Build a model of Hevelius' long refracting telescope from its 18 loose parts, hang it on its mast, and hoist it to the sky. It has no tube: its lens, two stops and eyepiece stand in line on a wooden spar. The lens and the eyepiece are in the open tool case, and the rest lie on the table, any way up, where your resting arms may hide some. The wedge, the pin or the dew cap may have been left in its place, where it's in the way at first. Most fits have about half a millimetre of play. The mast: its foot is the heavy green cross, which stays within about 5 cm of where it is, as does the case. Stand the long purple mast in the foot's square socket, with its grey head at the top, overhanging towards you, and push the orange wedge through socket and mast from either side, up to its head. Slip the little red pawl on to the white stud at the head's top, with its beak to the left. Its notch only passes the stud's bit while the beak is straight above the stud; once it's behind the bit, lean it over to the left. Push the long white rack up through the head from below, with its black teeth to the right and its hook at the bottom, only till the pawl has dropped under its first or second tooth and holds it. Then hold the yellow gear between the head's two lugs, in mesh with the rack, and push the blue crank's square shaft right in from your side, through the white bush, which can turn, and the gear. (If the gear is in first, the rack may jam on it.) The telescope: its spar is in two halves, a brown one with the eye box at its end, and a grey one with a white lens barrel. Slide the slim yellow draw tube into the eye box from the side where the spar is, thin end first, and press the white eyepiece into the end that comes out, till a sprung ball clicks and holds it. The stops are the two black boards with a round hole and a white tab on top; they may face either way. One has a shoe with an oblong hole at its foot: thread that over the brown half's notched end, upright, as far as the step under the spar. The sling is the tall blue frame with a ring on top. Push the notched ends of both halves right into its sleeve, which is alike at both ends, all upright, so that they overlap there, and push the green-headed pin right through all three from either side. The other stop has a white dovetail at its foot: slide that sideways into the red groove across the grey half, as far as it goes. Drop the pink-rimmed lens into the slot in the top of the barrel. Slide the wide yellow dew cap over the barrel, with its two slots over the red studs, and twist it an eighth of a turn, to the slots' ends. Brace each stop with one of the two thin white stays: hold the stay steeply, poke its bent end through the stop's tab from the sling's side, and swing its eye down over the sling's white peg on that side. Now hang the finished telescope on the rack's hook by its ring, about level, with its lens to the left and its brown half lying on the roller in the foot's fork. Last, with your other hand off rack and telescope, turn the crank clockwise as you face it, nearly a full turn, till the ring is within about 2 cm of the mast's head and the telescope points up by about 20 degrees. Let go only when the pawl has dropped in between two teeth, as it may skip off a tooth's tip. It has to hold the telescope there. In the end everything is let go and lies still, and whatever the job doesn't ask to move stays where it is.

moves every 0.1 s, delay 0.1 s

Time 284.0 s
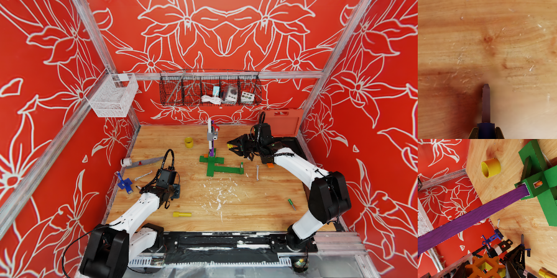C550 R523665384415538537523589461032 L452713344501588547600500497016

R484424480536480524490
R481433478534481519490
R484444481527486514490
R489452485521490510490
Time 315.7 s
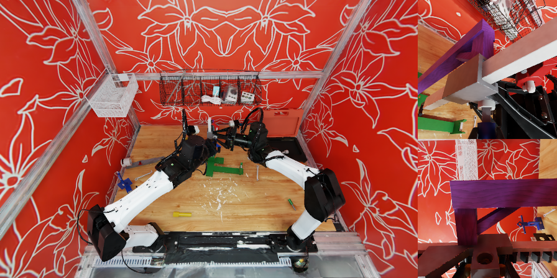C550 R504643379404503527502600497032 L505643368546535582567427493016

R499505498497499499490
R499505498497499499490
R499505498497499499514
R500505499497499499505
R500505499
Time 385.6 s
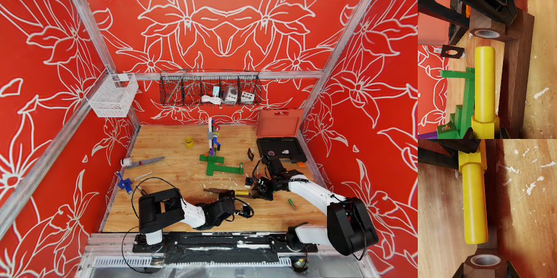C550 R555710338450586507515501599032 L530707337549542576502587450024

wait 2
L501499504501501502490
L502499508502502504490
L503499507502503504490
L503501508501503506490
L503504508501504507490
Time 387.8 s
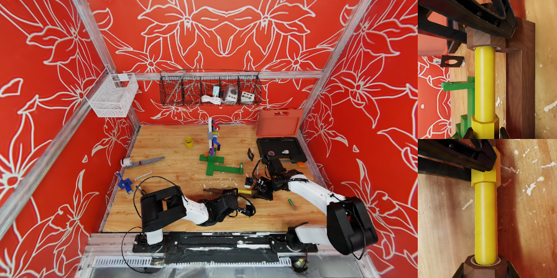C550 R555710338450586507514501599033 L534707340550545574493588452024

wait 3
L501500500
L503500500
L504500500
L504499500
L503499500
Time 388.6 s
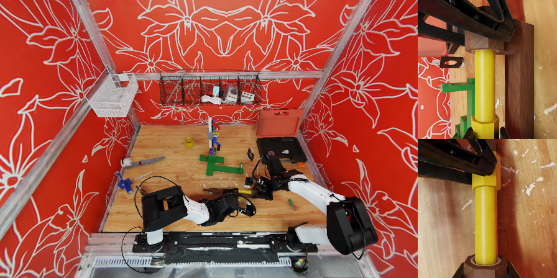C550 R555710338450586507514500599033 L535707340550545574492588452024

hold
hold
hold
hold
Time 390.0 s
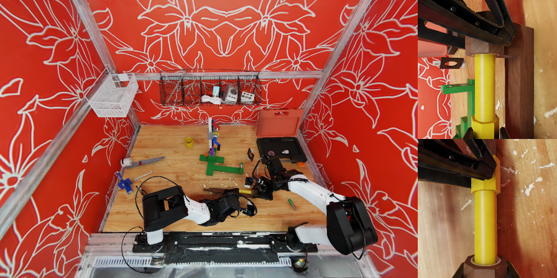C550 R555710338450586507514500599033 L536707340550545574492588452024

L513500498
L514500499
L515500499500500500500
L514500499
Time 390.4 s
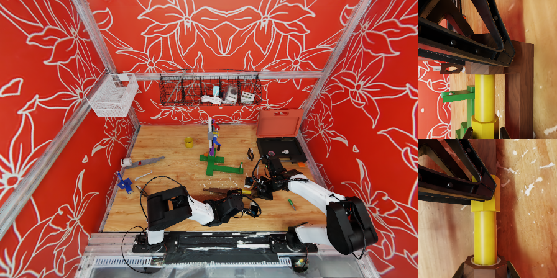C550 R555710338450586507514500599033 L541707339550544574493588453024

L514500499
L513500499
L509500499
L507500500500500500500
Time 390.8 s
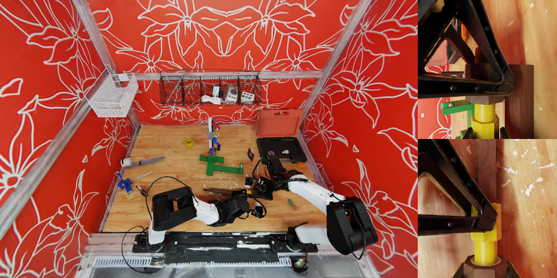C550 R555710338450586507514500599032 L546707339551544574493588453024

L506500500
L508500500
L506500500
L506500500
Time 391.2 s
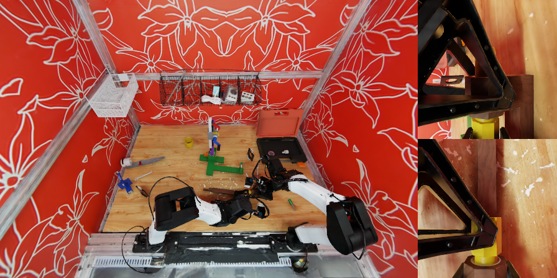C550 R555710338450586507514500599032 L548707338551544574492588453024

L506500500
L506500500
L504500501
L504500501
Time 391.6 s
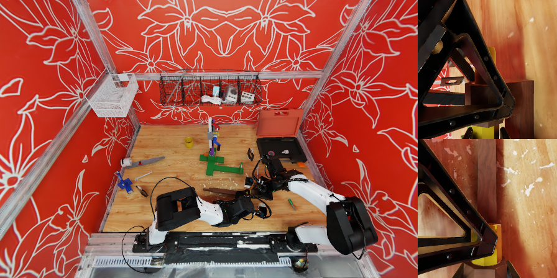C550 R555710338450586507514500599032 L549707338550544575492588453024

L504500501
L504500501
L504500501
L504500501
L504499500
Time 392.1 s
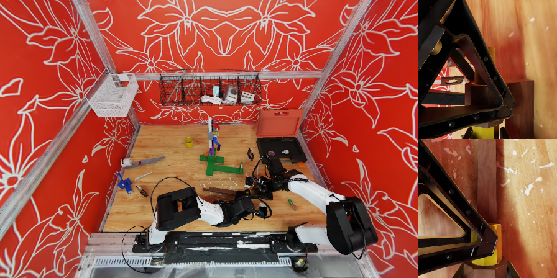C550 R555710338450586507515500599032 L549707338549544575492588453024

L503499500
L503499499
L503499499
L504499499
L503499499
L503499499
R499501500 L503499499
R499503500500501501490 L503499499
R500503501 L503499499
R500504501499502501490 L503499499
R500504501 L503499499
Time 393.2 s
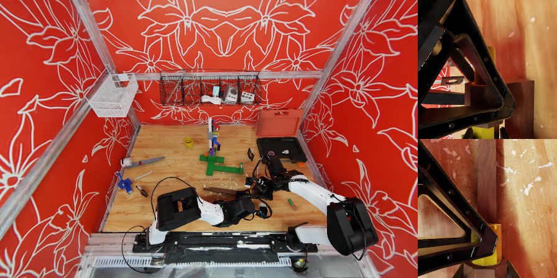C550 R555710338450586508515500599032 L549707338549544575492588453024

R500505501 L503499499
R500504501 L503499499
R500504501 L503499499
R500504501 L503499499
R500504500 L503499498
R500504500 L503499498
R500504501 L503499499
R500504501 L503499499
R500504500 L503499498
R500504500 L503499498
R500504500 L503499499
R500504501 L503499499
R500504501 L503499499500502499490
R500504500 L503499498
R500504500 L503499498
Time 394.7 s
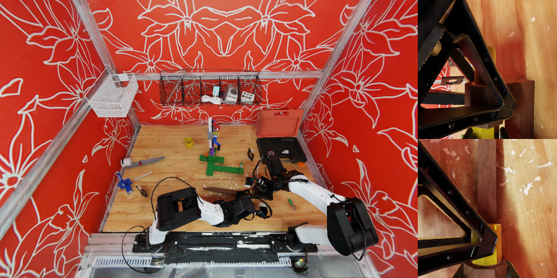C550 R555710338449586508516500599032 L549707339549544575492588453024

R500504500 L503499498
R500504501 L503499498
R500504500 L503499499
R500504500 L503499499
R500504500 L503499498
R500504500 L503499498
R500504500 L503499498
R500504500 L503499499
R500504500 L503499498
R500504500 L503499498
R500504500 L503499498
R500504500 L503499498
R500504500 L503499498
R500504500 L503499499
R500504500 L503499499
R500504500499500501517 L503499498
R500504500499500501517 L503499498
R500504500499500501515 L503499498
R500499506 L497499501
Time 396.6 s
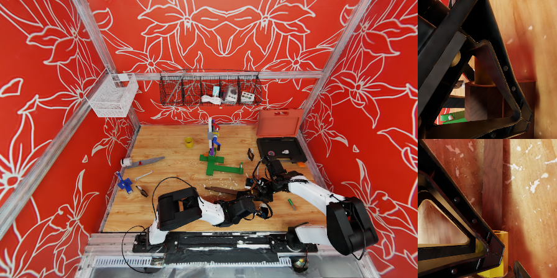C550 R555712336449586505516504599048 L551707338553544573492588452024

R499496508503501501500 L494499502
R499496508503500501500 L494499503501497500490
R505486507502502500500 L494499502
R510476506501504500500 L494499502
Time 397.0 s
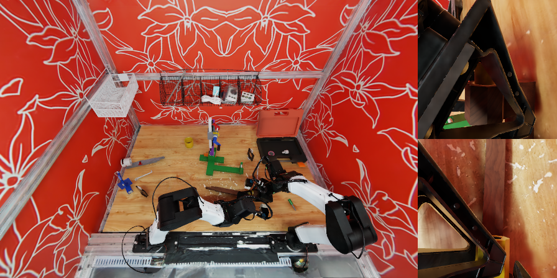C550 R555712337449586505516503599048 L551707338553544572492588452024

R515468507497512498500 L495500502
R517465506493518496500 L495499502
R519469508487528495500 L495500501
R522474512484536492500 L495500501
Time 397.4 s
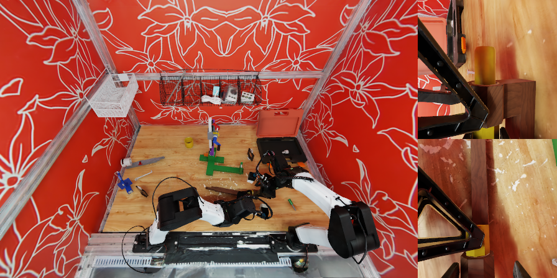C550 R558702341450586510529506596048 L551707338553544573492588453024

R526479516482542491500 L496500501
R528483519480545491500 L497500501
R531487523480548491500 L497500500
R532489525481549491500 L498500500
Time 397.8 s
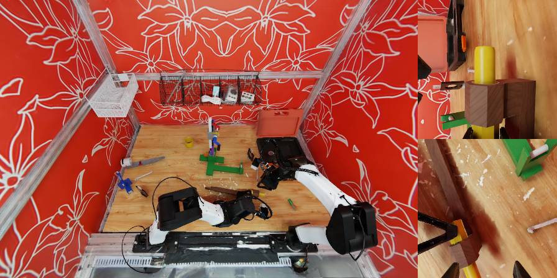C550 R564695349459590514564517575048 L551707338552543574493588453024

R533490526483549491500
R534491528484550491500
R536493529486550491500
R537495530487551491500
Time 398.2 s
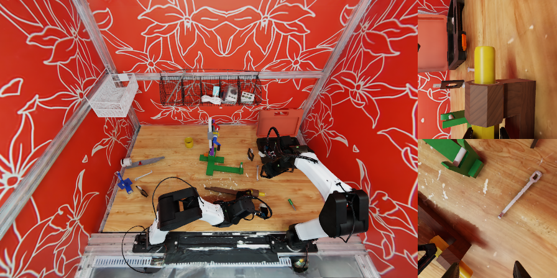C550 R571691359471595515591522536048 L550707338552543574493588453024

R539497531488551491500
R540499532489551491500
R541501533491551491500
R542502532492551490500
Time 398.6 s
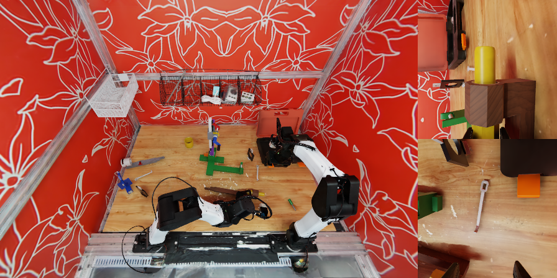C550 R580691371484597515598518488048 L550707338551544574493588453024

R543504532494551490500
R545505533495552490500
R547508533496552489500
R548509533497552489500
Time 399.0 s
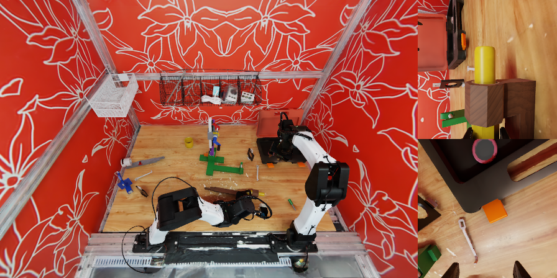C550 R590693383496599515581512443048 L550707338551544574493588453024

R548511533498552489500
R549512531498552488500
R550514531500551488500
R550517530500551487500
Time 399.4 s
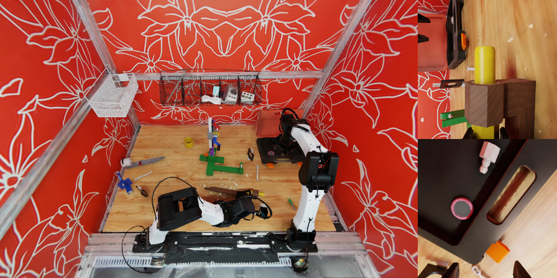C550 R601698397508599513546508412048 L550707338551544574493588453024

R546518525500546488500
R543518523500542488500
R536519513499532489500
R530519506498524490500
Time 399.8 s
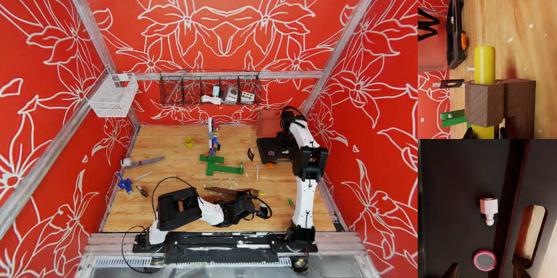C550 R611704409518598511509510401048 L550707338551544574493588453024

R523513497497515492500
R518506495497510492500
R515500494498506493500
R514498495498505493500
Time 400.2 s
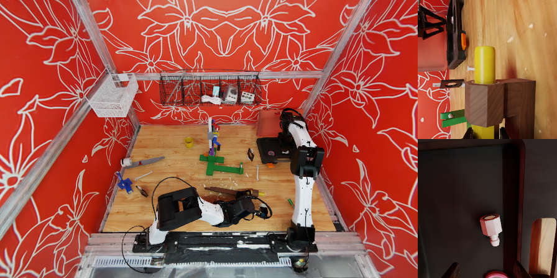C550 R613708410520598508499508400048 L550707338551544574493588453024

R513499495498504493500
R514499495498503493500
R512499495498502494500
R509500496498501495500
